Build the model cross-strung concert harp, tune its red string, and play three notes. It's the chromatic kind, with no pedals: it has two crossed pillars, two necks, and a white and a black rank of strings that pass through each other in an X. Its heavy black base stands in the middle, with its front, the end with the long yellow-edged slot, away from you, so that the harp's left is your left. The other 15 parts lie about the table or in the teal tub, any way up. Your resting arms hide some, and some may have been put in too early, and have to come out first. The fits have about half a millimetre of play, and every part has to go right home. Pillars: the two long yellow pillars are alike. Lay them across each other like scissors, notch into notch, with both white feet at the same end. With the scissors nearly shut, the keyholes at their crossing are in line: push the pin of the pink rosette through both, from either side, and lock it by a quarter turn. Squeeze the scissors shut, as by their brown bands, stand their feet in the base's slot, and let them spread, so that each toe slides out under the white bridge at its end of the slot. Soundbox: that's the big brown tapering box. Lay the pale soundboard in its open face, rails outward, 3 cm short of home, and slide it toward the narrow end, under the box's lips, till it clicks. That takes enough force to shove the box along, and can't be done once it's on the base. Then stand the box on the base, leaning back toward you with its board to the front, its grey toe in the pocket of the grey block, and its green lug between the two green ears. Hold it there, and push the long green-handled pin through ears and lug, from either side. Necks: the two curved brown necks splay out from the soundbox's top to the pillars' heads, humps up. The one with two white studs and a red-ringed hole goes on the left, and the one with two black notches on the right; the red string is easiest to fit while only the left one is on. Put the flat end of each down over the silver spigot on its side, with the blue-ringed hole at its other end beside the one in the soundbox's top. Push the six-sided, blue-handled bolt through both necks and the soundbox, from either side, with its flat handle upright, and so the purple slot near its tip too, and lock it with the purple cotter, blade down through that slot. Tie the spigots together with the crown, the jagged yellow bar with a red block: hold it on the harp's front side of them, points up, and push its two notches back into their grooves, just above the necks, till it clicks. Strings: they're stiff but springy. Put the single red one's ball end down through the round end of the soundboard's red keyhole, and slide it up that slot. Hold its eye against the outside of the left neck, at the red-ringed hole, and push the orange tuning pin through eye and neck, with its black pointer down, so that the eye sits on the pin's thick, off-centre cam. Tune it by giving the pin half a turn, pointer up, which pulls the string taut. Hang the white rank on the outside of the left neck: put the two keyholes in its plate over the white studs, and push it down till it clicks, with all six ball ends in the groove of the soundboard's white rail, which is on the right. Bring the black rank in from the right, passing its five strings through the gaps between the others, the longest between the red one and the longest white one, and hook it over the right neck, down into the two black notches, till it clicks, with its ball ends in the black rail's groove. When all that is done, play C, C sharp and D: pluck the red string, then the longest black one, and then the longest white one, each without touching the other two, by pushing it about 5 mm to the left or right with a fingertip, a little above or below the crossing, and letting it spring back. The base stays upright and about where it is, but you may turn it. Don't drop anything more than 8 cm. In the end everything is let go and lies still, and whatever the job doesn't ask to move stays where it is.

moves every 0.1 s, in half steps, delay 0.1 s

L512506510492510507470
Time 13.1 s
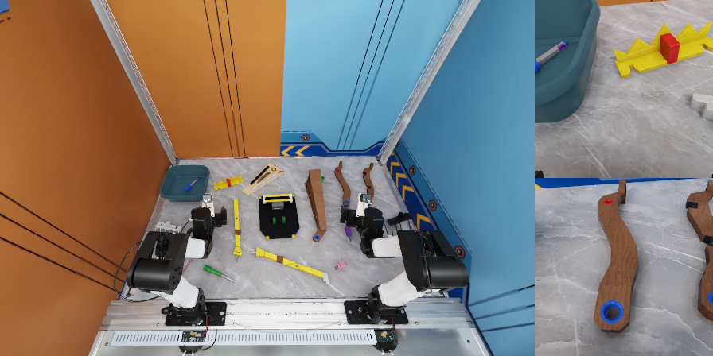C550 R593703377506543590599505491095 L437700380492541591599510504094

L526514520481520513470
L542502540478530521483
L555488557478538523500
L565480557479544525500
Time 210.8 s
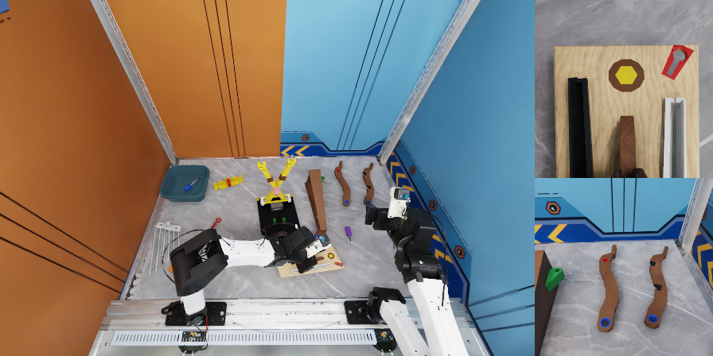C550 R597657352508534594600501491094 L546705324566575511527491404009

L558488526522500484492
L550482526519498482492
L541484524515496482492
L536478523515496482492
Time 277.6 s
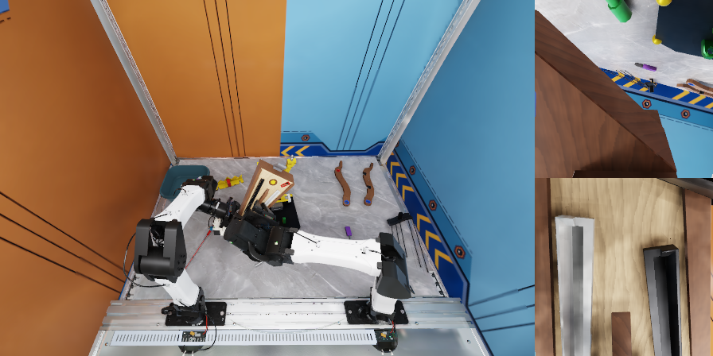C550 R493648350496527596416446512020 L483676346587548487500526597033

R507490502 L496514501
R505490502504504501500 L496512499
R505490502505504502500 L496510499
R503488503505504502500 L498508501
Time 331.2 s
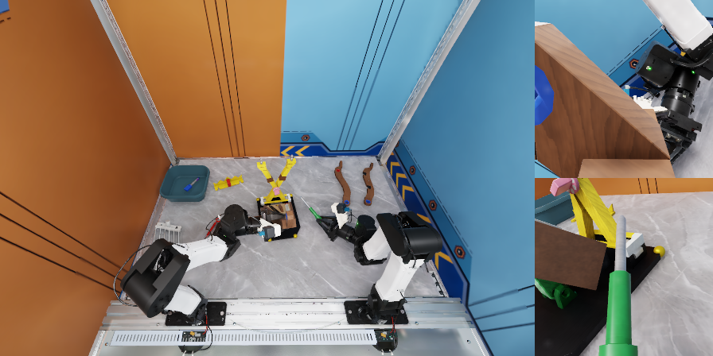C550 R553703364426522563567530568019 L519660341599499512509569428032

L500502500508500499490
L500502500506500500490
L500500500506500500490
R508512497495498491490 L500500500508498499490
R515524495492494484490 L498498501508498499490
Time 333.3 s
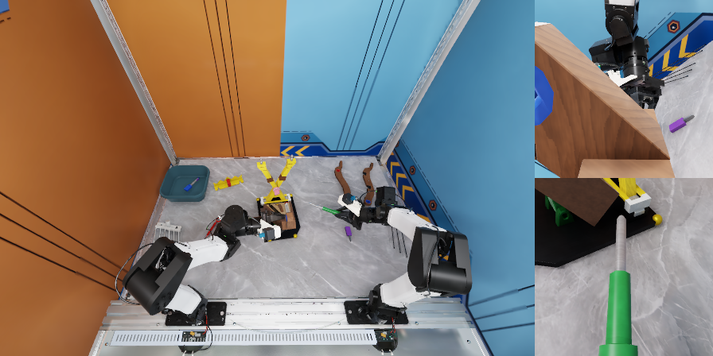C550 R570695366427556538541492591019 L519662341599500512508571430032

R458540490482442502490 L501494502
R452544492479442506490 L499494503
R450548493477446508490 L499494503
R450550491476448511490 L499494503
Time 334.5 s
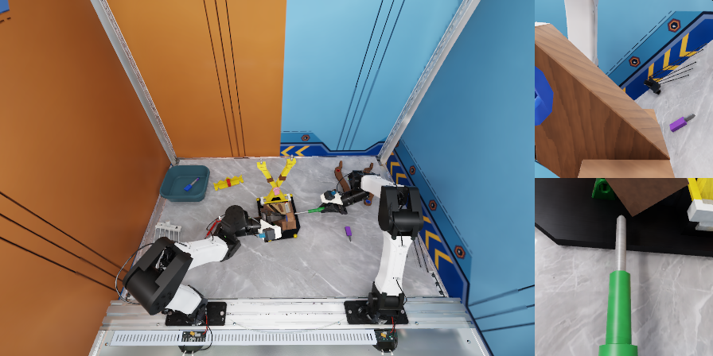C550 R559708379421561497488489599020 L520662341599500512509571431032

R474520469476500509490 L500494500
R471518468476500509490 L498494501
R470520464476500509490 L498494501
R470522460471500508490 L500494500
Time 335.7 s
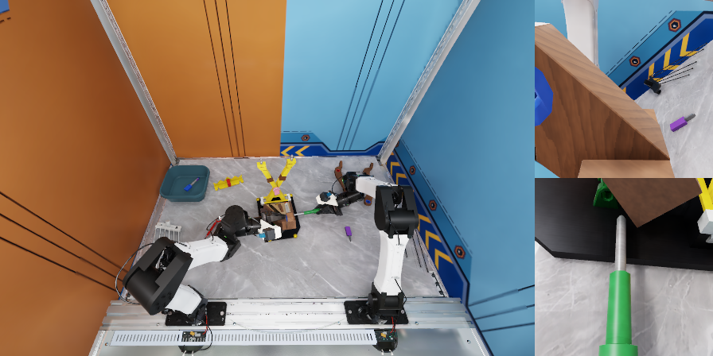C550 R554711378419559494486491599019 L519662341599500512509572431032

R494506479484502504490 L500494500
R497498491492500501490 L500494500
L500494500
L500494500
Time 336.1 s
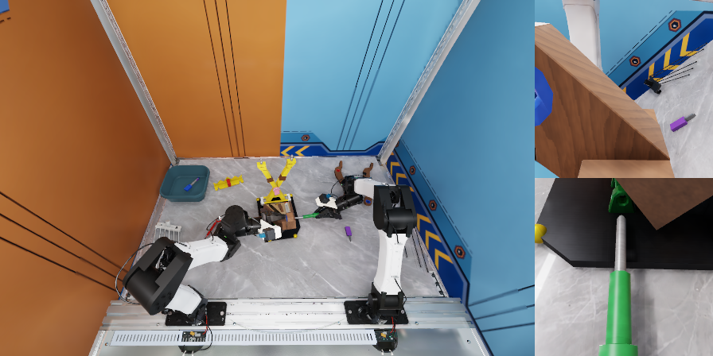C550 R553712374418556489487500599019 L519662341599500512509572431032

R501498504 L499494498
R502498506 L499494498
R502498506 L499494498
R502498506 L500494500
R502498506 L500494500
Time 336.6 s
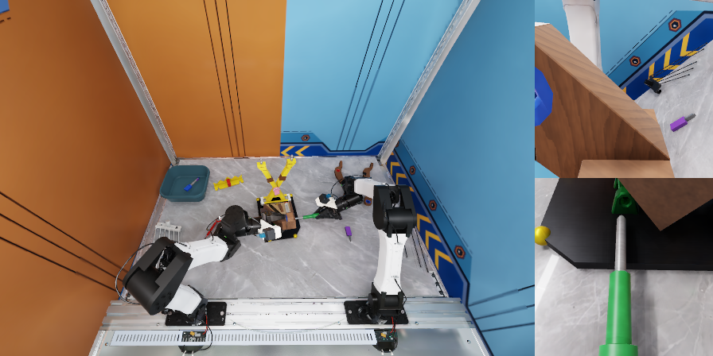C550 R553712374418556488487501599019 L519662341599500513509572431032

R501500504 L499494498
L499494498
L499494498
L500494500
R494500502 L499494498
R491500503502502499490 L499494498
R489500504 L499494498
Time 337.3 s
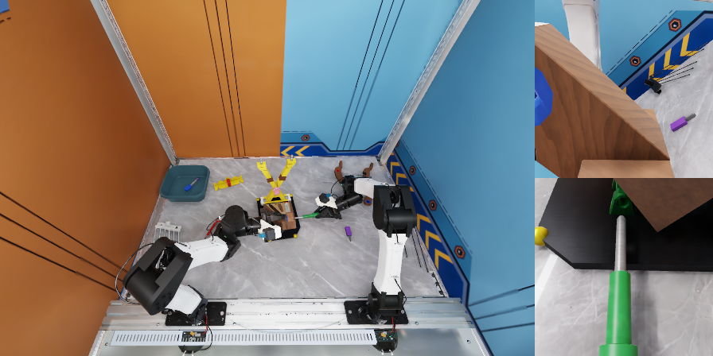C550 R552712374418556488486501599019 L519662341599500513509572431032

R486498503 L499494498
R485498499 L499494498
R486496497 L500494500
R490496497 L499494498
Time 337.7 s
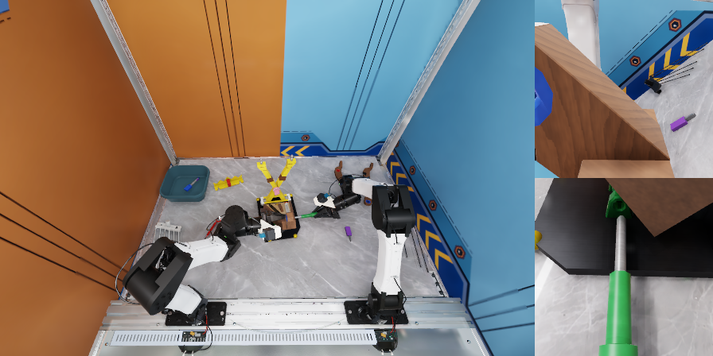C550 R551712375418557489486500599019 L519662341599500513509572431032

R495494498 L500494500
R499492498 L499496498
R499492498 L499496498
R499492498 L499496498
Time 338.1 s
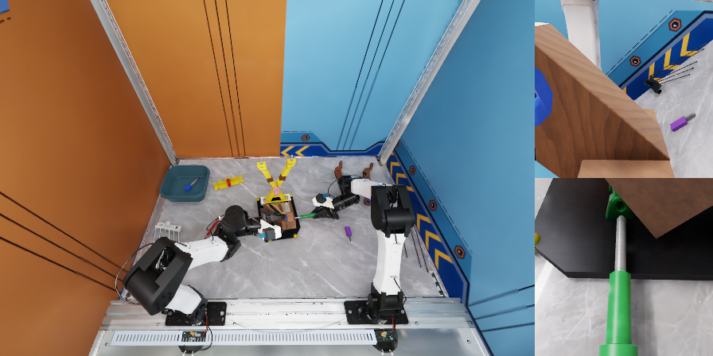C550 R550713374418557488487501599019 L519662341599500513509572431032

R500490500 L499496498
R499486503 L500496500
R499486504 L500496500
R499488503 L500494500
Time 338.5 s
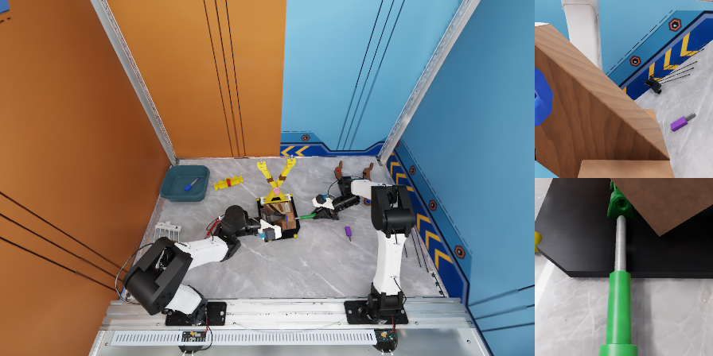C550 R550713374418557489487501599019 L519662341599500513509572431032

R498494501 L500496500
L499496498
L500496500
L500496500
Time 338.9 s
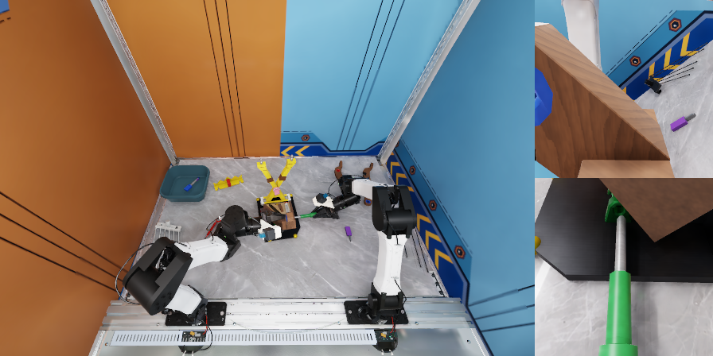C550 R550711374418557490487499599019 L519662341599500513509572431032

R499500498 L500496500
R499498496 L500496500
R499498496 L500496500
R499498498 L500496500
R500496500 L500496500
R500496500 L500496500
R500496500 L500496500
R500496500 L500496500
L500494500
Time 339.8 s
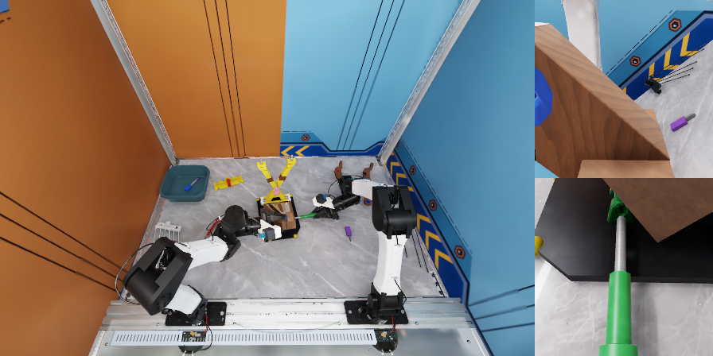C550 R550711374418557490487500599019 L519662341599500513509572431032

L500496500
L500494500
L500494500
L500496500
L500496500
L500496500
R496500499 L500496500
R490500502 L500494500
R487500500 L500496500
R484500502 L500494500
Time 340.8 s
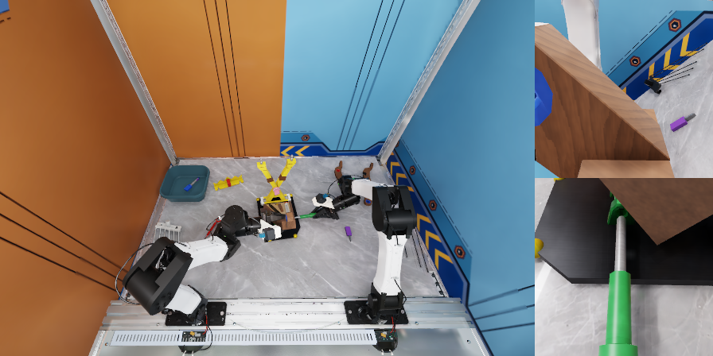C550 R549711374418557489487500599019 L519662341599500512509572431032

R485500501 L500494500
R485500501 L500494500
R490500502 L500496500
R492500501 L500494500
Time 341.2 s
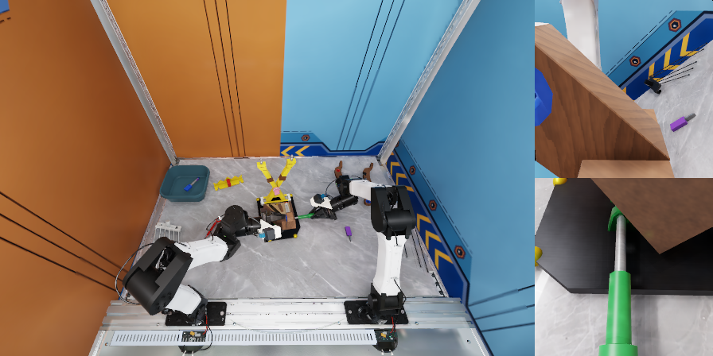C550 R547711373418557489487500599019 L519662341599500512509572431033

R494500502 L500494500
L500496500
L500494500
L500496500
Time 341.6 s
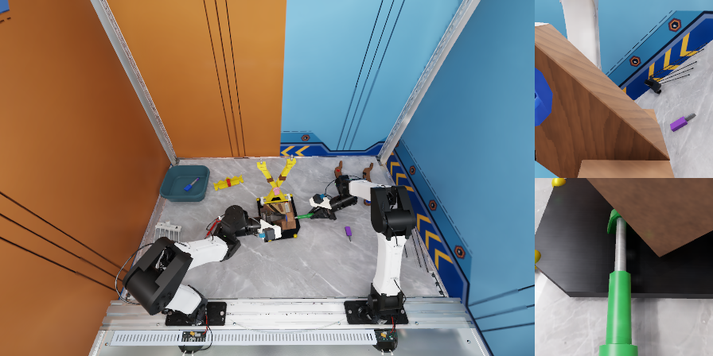C550 R546711373418557489487500599019 L519662341599500512509572431033

L500496500
L500496500
L500496500
L500496500
L500496500
L500496500
L500496500
R494500502 L499492498
R490500502 L499488498
R485500501 L499484498503502497490
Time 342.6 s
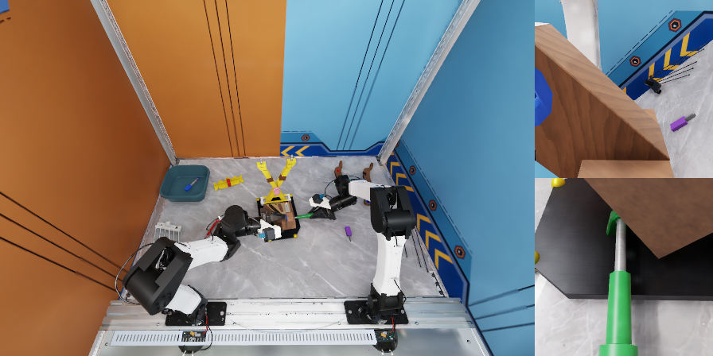C550 R546711373418557489487500599019 L519662341599500512509572431033

R484500502 L499482498
R485500499 L499480498
R480500499 L499482498
R480500499 L499482498
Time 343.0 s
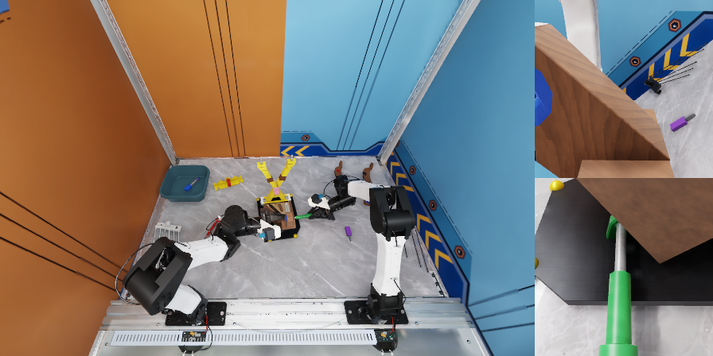C550 R545711373418557490488501599019 L519662341599500512509571431033

R480500499 L499482498
R481500501503494501490 L499482498
R481500501504494501490 L499482498
R481500501504494501490 L501482497
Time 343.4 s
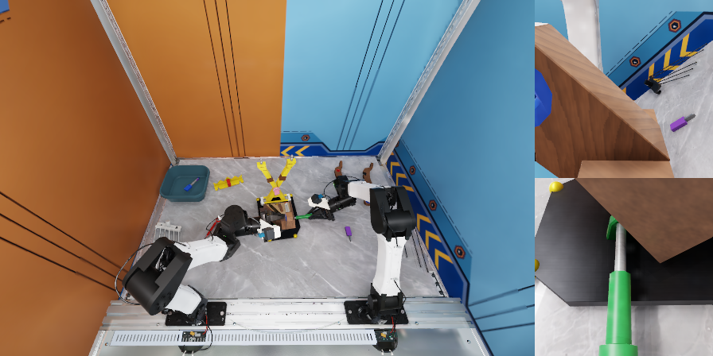C550 R545711373418557490489502599019 L519662341599500512509571430033

R482500502504494501490 L501484497
R484500502504496501490 L503484497505500496490
R487500500 L504486499505500496490
R490500502 L504486499505500496490
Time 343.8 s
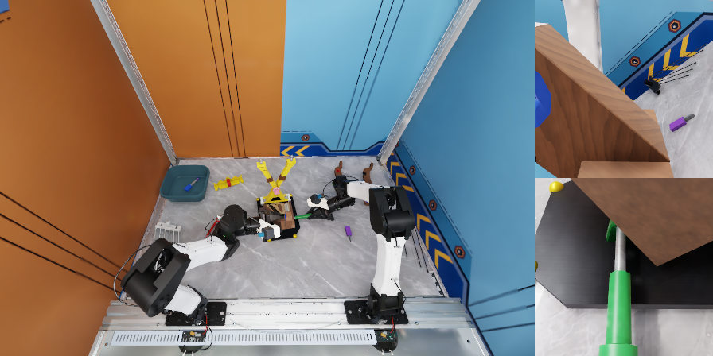C550 R544711373418557490488501599019 L519661341599500512509571430033

R489500500 L504486499505500496490
R489500500 L502486499505500496490
R489500500 L502488499507500495490
R489500500 L501488502507500495490
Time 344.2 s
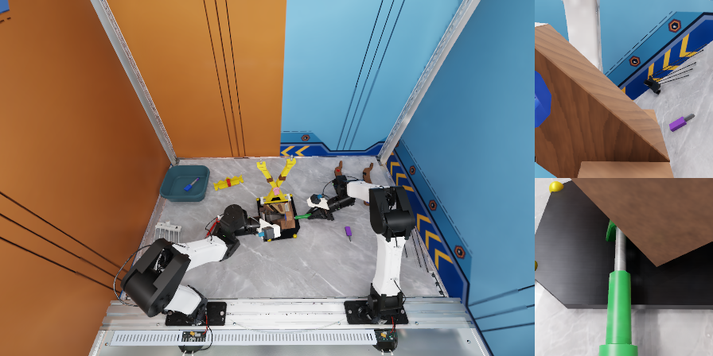C550 R544711373418557490488501599019 L519661341599500512509571430033

R489500500 L500488500507500495490
R489500500 L501488502507500495490
R489500500 L500488500507500495490
R489500500 L500488500507500495490
R489500500 L500488500507500495490
R485500501 L500488500507500495490
R479500501 L500488500507500495490
R474500499 L500488500507500495490
R469500496 L500486500507500495490
R471500496 L500486500507500495490
R480500497 L500486500507500495490
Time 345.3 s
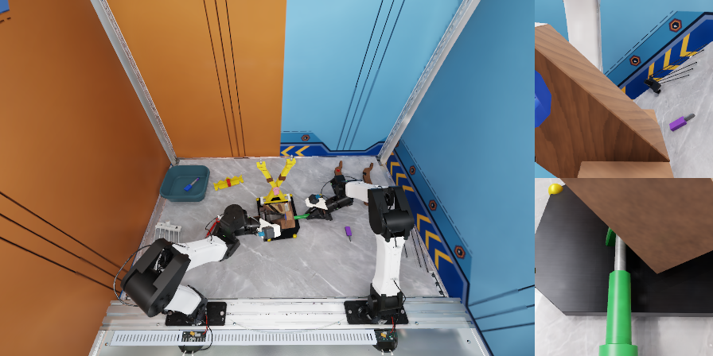C550 R541711373419557489487501599019 L519661341599500513509570429033

R495498498 L499486498509500495490
L499486498509500495490
L499488498509500495490
L500488500509500495490
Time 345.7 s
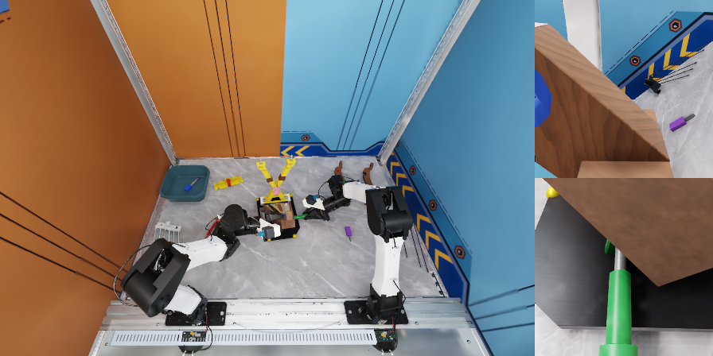C550 R540711372419557489487500599019 L519661341599500513509570429033

L500486500509500495490
R504498499 L500486500509500495490
R504498499 L499486498509500495490
R504498499 L499486498509500495490
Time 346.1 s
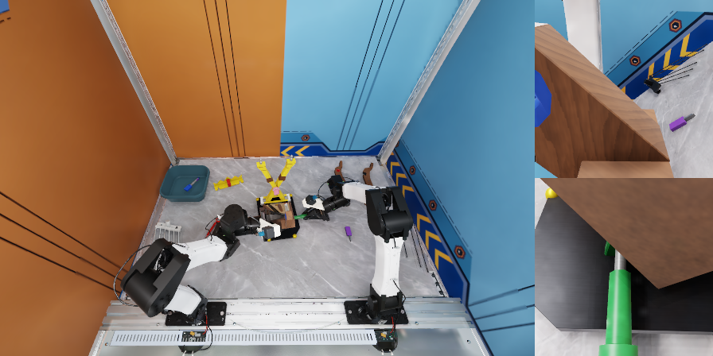C550 R539711372419557490487500599019 L519661341599500513509570429033

L500486500509500495490
L500486500509500495490
L500486500509500495490
L499486498509500495490
R496498501 L500486500509500495490
R491498503 L500486500509500495490
R488498502 L500486500509500495490
R484498502 L500486500509500495490
R480498497 L499486498509500495490
R480498499 L499486498509500495490
R483498500 L499486498509500495490
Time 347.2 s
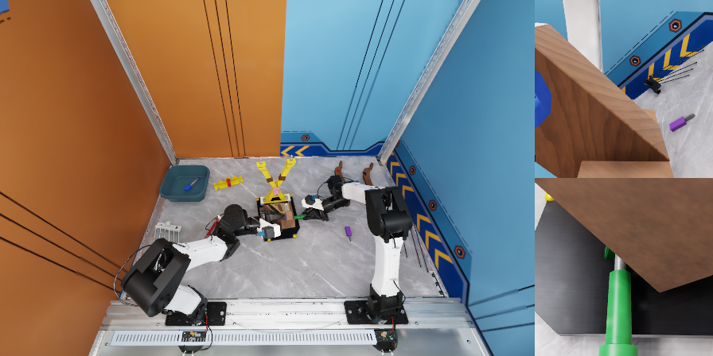C550 R538711372419557489488501599019 L519661341599500513509570429033

R487498500 L500486500509500495490
R489496500 L500484500509500495490
R489498500 L499484498509500495490
R490498502 L497484499507500495490
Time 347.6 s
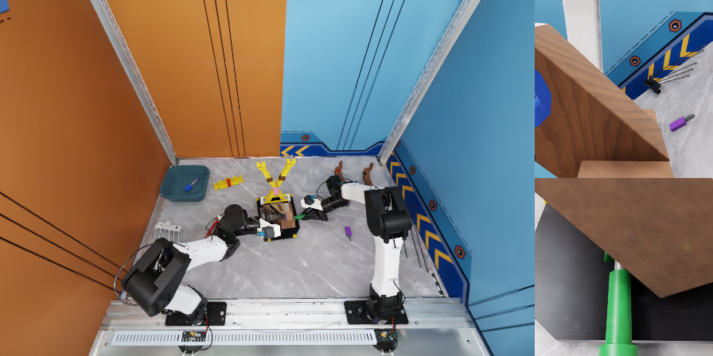C550 R538711372419557489488501599019 L519661341599500513509570429033

R492498501 L497484499507500495490
R494498500 L499484498507500495490
R496498499 L499484498507500495490
R496498501 L499484498507500495490
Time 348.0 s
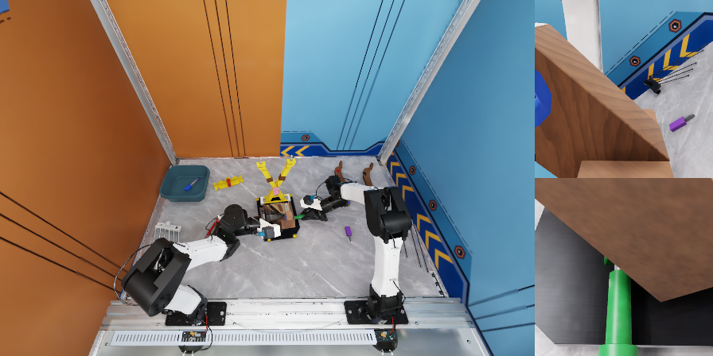C550 R537711372419557489488501599019 L519661341599500512509570429033

L498484501507500495490
L498486501507500495490
L499486498507500495490
L499484498507500495490
R494498502 L499484498507500495490
R488498502 L500486500507500495490
R488498502 L499486498507500495490
R483498500 L499486498507500495490
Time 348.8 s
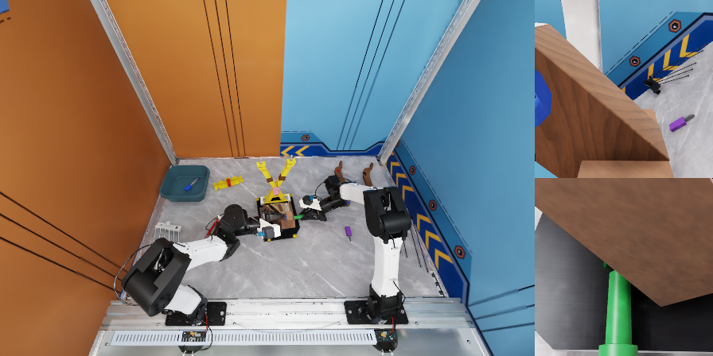C550 R536711372419557489488501599020 L519661341599500512509570429033

R482498498 L500486500507500495490
R485498499 L500486500507500495490
R491498499 L500486500507500495490
R496498499 L500486500507500495490
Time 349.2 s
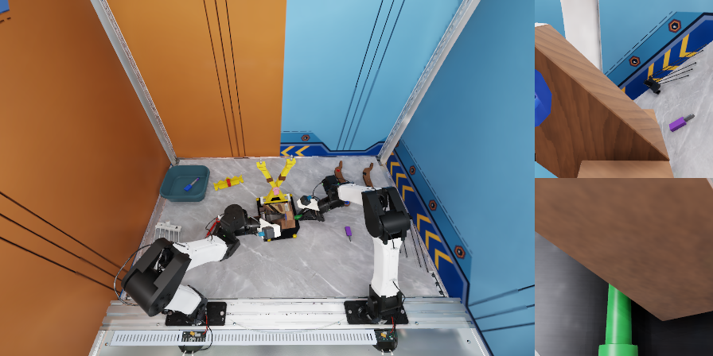C550 R534711371419557489488501599020 L519661341599500512509570429033

L500484500507500495490
L500484500507500495490
L500486500507500495490
L500484500507500495490
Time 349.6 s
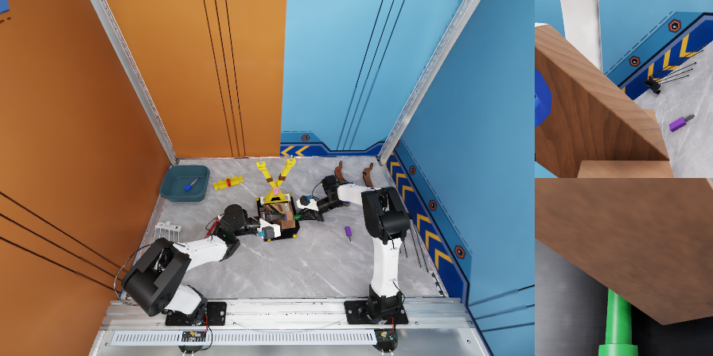C550 R533711371419557489487501599020 L519661341599500512509570429033

L500486500507500495490
L500486500507500495490
L500486500507500495490
L500486500507500495490
L500486500507500495490
L500486500507500495490
L500486500507500495490
R498500501 L499486498507500495490
R496500499 L500486500507500495490
R494500500 L500486500507500495490
R491500499 L498486501507500495490
R491500499 L499486498507500495490
R491500499 L499486498507500495490
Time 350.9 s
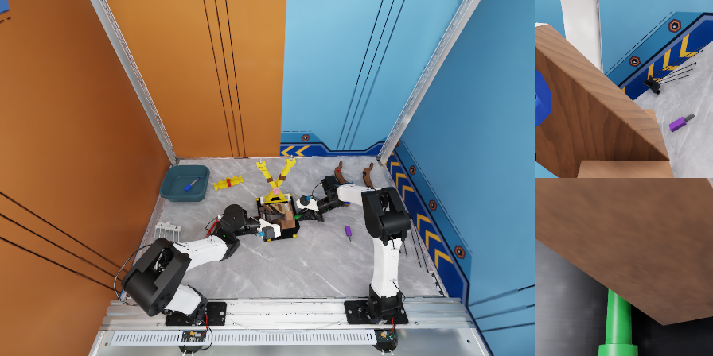C550 R533711371419557490488501599020 L519661341599500512509570429033

R491500499 L499486498507500495490
R492500501 L498486501507500495490
R492500501 L500486500507500495490
R494500500 L499486498507500495490
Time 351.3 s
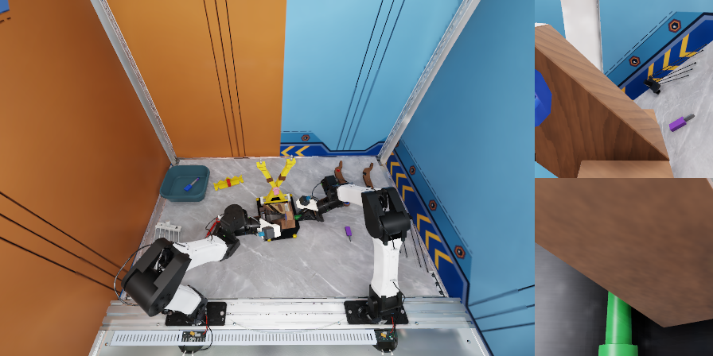C550 R533711371419557490488501599020 L519661341599500512509570429033

R496500501 L499486498507500495490
R496500501 L499486498507500495490
R496500501 L500484500507500495490
R496500501 L499486498507500495490
R496500501 L500486500507500495490
R496500501 L500486500507500495490
R496500501 L500486500507500495490
R496500501 L500486500507500495490
R496500501 L500486500507500495490
R496500501501498502516 L500492500503500497516
R496500501501498502516 L500498500502500499516
R496500501501498502514 L500500500500500500514
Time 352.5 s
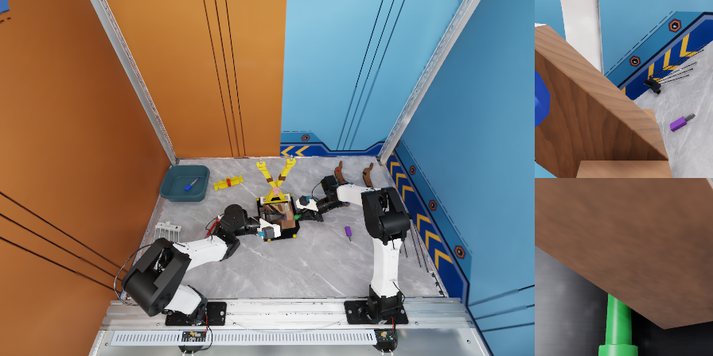C550 R531711371418556489487500599027 L519660341599498512509574433040

R514506510 L498522501481500505500
R525510516498506494500 L498522501475500503500
R524510515498506494500 L499522503472498504500
R519512510498504494500 L499522503471500502500
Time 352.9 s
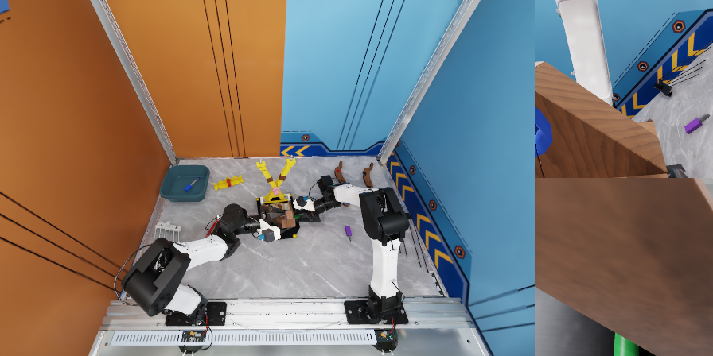C550 R529709370417555488485499599034 L519658341599497511509579439048

R513518500496502495500 L499522503471498502500
R506518494496500495500 L499522503471498502500
R504518494496500495500 L498522501474500503500
R504518494496500495500 L499522503475498503500
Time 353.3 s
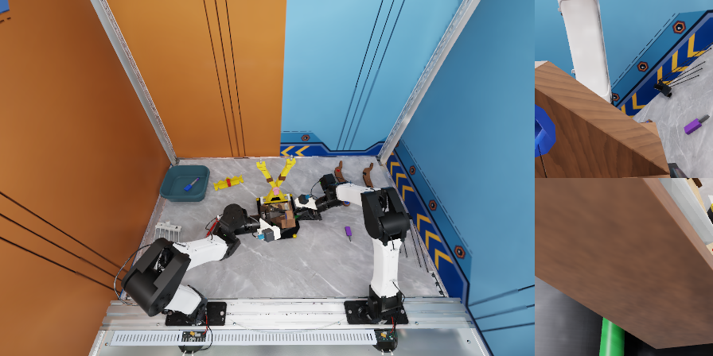C550 R531709372417555490486498599034 L519658341599497511510578438048

R505516496496500495500 L498522501478500504500
R503516497 L500522500481500505500
R503514497 L499522498485500505500
R502512499 L499522498488500507500
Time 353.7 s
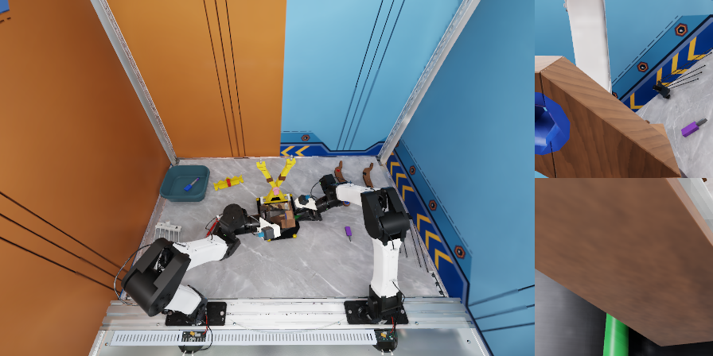C550 R531710371418556489486499599034 L519658341599496512511574434048

R500506500 L499522498489500506500
L499522498491500505500
L499522498492500507500
L499522498494500506500
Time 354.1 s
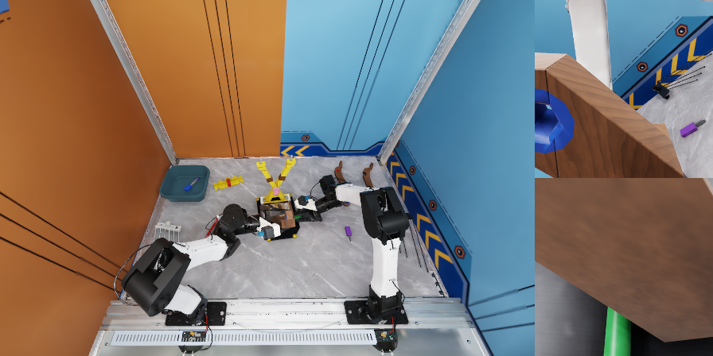C550 R531711371418556488486500599034 L519658341599496512511573433048

L499522498494500506500
L499520498495502504500
L499520498495502504500
L499518498495502504500
